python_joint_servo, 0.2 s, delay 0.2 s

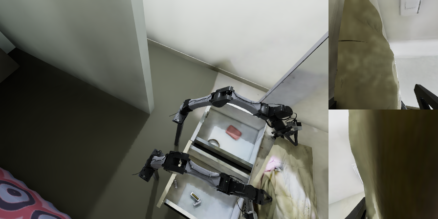R joints 9 115 95 3 -8 97, 604 -106 297, 91 29 -31, -34 7 -94, 58. L joints 11 131 118 -4 46 -72, 640 229 313, 79 -58 -21, 10 -22 97, 92. Camera 177 -361 1256, -23 39 -89, 86 51 0
right.servo_j([0.166, 2.015, 1.665, 0.045, -0.137, 1.685])
right.gripper.move(0.058)
left.servo_j([0.188, 2.278, 2.064, -0.066, 0.796, -1.253])
left.gripper.move(0.092)

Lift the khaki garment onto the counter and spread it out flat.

right.servo_j([0.150, 2.143, 1.823, 0.049, -0.123, 1.669])
right.gripper.move(0.056)
left.servo_j([0.183, 2.503, 2.401, -0.210, 0.799, -1.245])
